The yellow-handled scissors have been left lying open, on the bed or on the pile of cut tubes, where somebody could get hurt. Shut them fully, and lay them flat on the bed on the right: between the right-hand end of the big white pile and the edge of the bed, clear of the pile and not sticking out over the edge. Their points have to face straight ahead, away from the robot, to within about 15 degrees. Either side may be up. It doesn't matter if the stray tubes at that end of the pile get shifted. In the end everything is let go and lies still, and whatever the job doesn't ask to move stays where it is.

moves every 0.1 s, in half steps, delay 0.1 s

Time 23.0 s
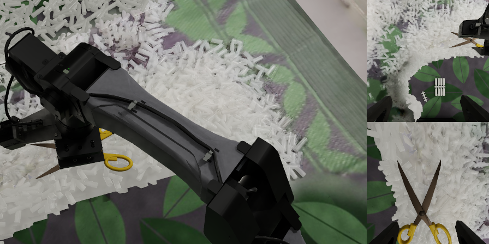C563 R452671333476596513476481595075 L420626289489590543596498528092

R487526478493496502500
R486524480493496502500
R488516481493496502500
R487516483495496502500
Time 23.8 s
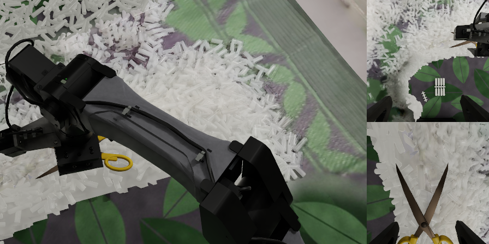C563 R451676333476596513475481595075 L420626289489590543596498528092

R490522486493496502500
R493528485494496500500
R493530485494496500500
R493528485494496500500
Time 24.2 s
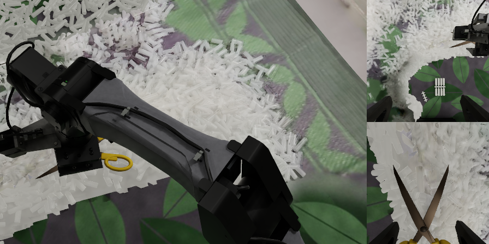C563 R450678333476596513476481595075 L420626289489590543596498528092

R492526487493496502500
R492526487493496502500
R492526487494496500500
R492526487494496500500
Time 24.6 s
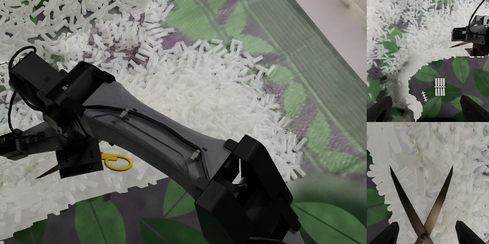C563 R450681333476596513476481595075 L420626289489590543596498528092

R491530488494496500500
R494532487492496499500
R495538485492496499500
R495540485492496499500
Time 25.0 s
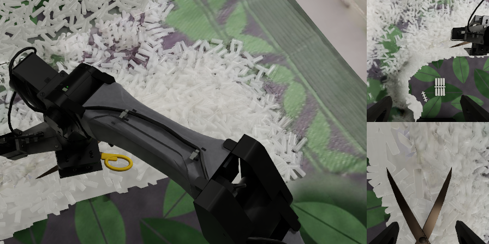C563 R449681334475596514476480595075 L420626289489590543596498528092

R497540486491496497500
R494536487492496499460
R493538489492496499460
R492538499496498501460
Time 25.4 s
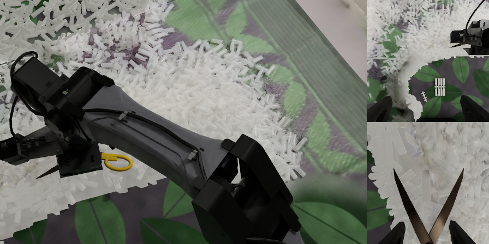C563 R449683331475596511474483595048 L420626289489590543596498528092

R496544501497500497463
R497546503498500495471
R501548503498500493484
R501548503498500493484
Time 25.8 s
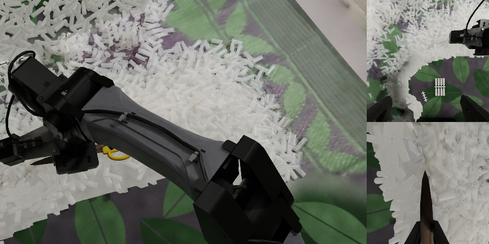C563 R448681331472596510474483595017 L420626289489590543596498528092

R500500500500500500484
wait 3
R508468503
R515434505
R541424515
R568430522499502497490
R597450524496504494490
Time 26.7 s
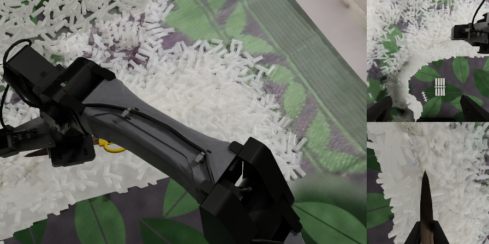C563 R447676332470595512474480595017 L420626289489590543596498528092

R586450514495504496490
R581442510496508501490
R578442507495514502490
R588448508493518502490
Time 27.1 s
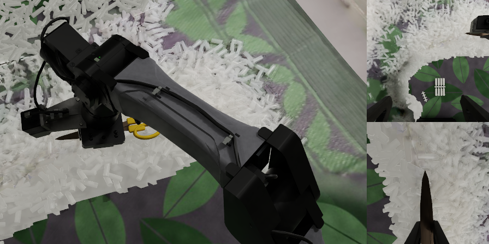C563 R460674339475596512479483596017 L420626289489590543596498528092

R572454507493516502490
R575458510492522504490
R578462507490526503490
R589464506487532502490
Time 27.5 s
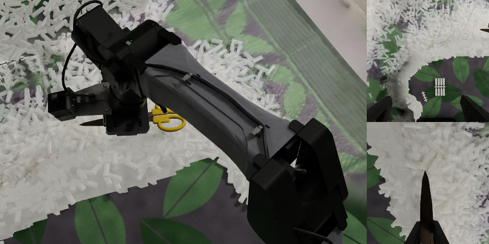C563 R472671343477596513488484598017 L420626289489590543596498528092

R595460515488536504490
R596460516488538504490
R597464507488538504490
R592468503488538504490
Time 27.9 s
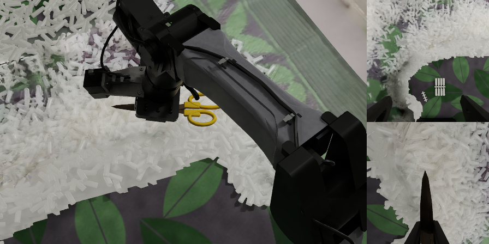C563 R486670349480597514506487599017 L420626289489590543596498528092

R592470503488538504490
R592470505488538504490
R592474505488538504490
R593476502488538504490
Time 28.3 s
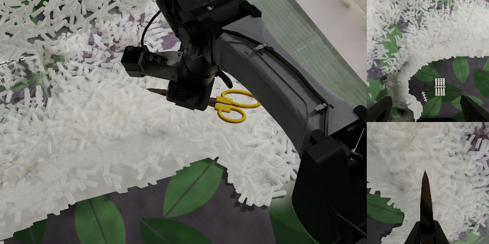C563 R500670355482597515525490596017 L420626289489590543596498528092

R591478501488538504490
R589478500488538504490
R589478502490538505490
R589480500490538505490
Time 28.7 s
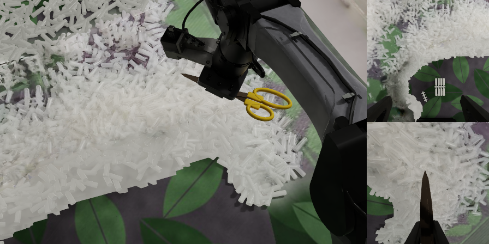C563 R515670360485598515543492590017 L420626289489590543596498528092

R589484500490538503490
R587486499490538503490
R585490499490538503490
R587496501489538502490
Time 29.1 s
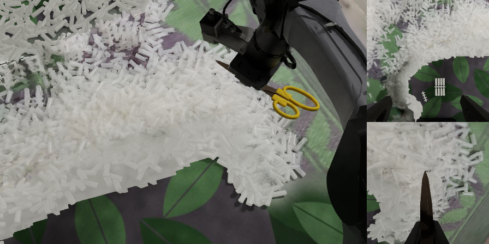C563 R529671365488598517559494580017 L420626289489590543596498528092

R586502503489538502490
R586508508489538502490
R583518511489538502490
R584526515489540502490
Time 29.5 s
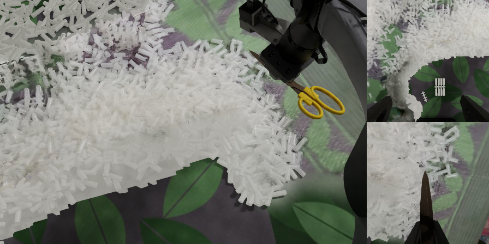C563 R543671368490598518573495568017 L420626289489590543596498528092

R582530519489540502490
R581532523491540501490
R580532525493540502490
R579536524496540501490
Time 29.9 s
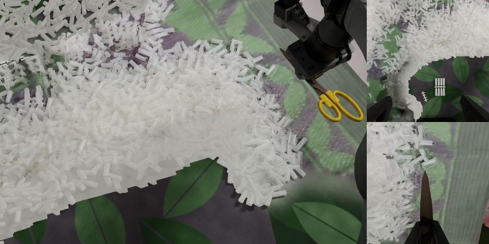C563 R556676371492599515585498553017 L420626289489590543596498528092

R575544527497538501490
R572550530498534499490
R569554531500532500490
R556560527500524500490
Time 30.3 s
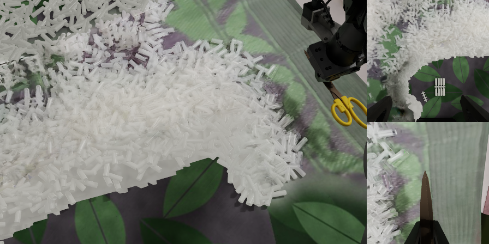C563 R567684374494599514592500538017 L420626289489590543596498528092

R543558522502516501490
R530556517500510500490
R516544508497508501490
R510548497496506501490
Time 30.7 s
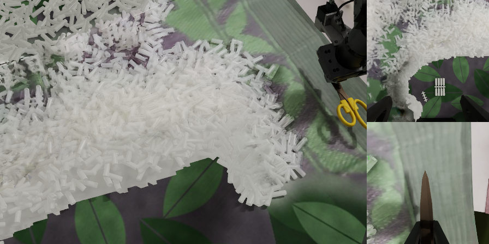C563 R574691378496598517595499532017 L420626289489590543596498528092

R507548492495504502490
R508548490493504502490
R507542492495504502490
R507540492496504501490
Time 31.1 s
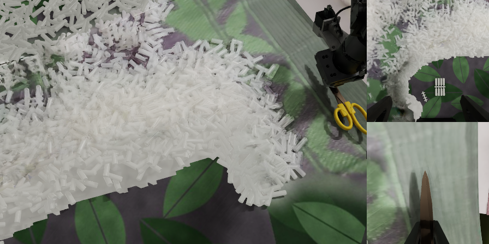C563 R574695378496598517595499531017 L420626289489590543596498528092

R506540489493504502490
R508534490493504502490
R507534492493504502490
R506536489493504502490
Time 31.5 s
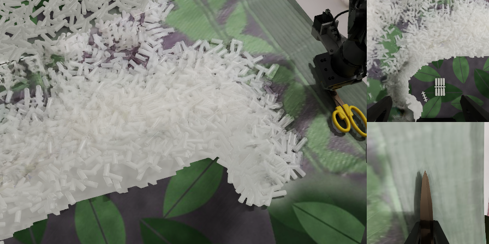C563 R574698379496598518595498531017 L420626289489590543596498528092

R507532488493504502490
R505530485493504502490
R507526486491504501490
R507526486491504501490
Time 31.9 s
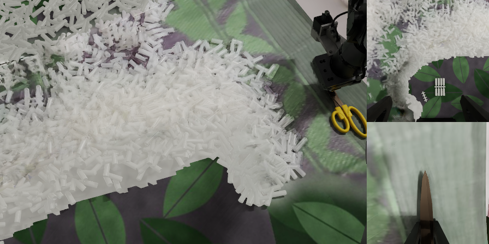C563 R574699379496598518595498531017 L420626289489590543596498528092

R507526486491504501490
R505524485493504502490
R505526485493504502490
R505526485491504501490
R504510489491504501514
R503496492493504502500
R503494492493504502500
R502494494493504502493
R501494492492504504504
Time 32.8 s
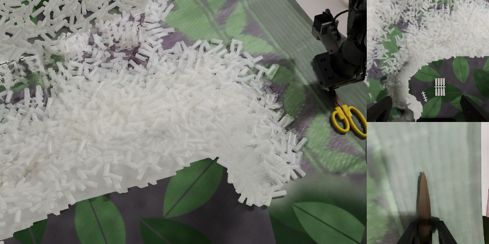C563 R575699380497598519595497531028 L420626289489590543596498528092

R500494487490504503500
R501464485489504502515
R500432483489504502509
R499400468497504503540
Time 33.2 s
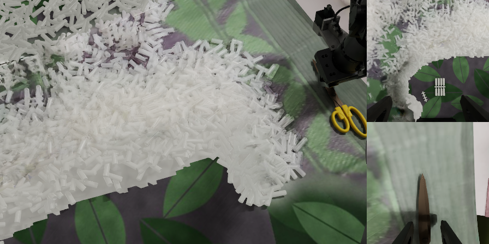C563 R575695381497598520595497531039 L420626289489590543596498528092

R494384445502504501540
R489382418506504502534
R489374411511504500514
R494406434510504501507
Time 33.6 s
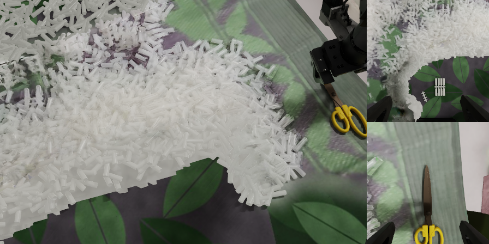C563 R574682375497597522595496531088 L420626289489590543596498528092

R499446461504504501500
R502484477497504503500
R501502479492504504500
R501504479492504504500
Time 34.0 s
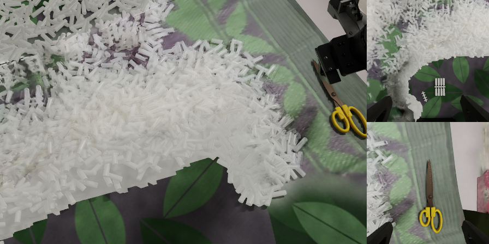C563 R573672371498596528595493531092 L420626289489590543596498528092

R501502479492504504500
R501502479492504504500
R501502479492504504500
R501502479492504504500
R501502479492504504500
R500502481492504504500
R500500483495504502500
R500500489
R498498493
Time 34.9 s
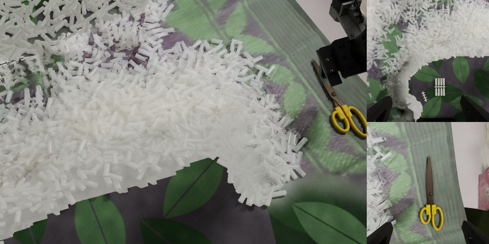C563 R574673370498597526595494529092 L420626289489590543596498528092

R499494497
R499492497
R499492497
R499492497
R499492497
R499492497
R499492497
R498492499
R498492499
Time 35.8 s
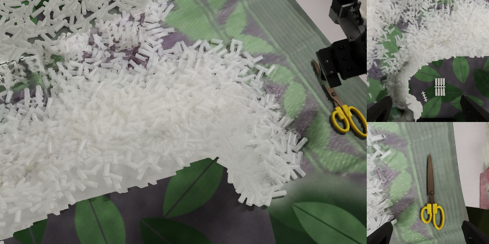C563 R574673369498597525596495529092 L420626289489590543596498528092

R500492500
R499492502
R499492502
R499492502
R499492502
R499492502
R499492502
R499492502
R499492502
R499492502
R499494502
R499496502
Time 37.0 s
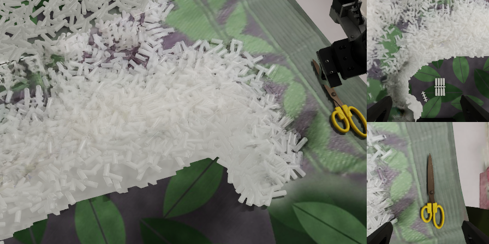C563 R574673369498597525596495529092 L420626289489590543596498528092

done
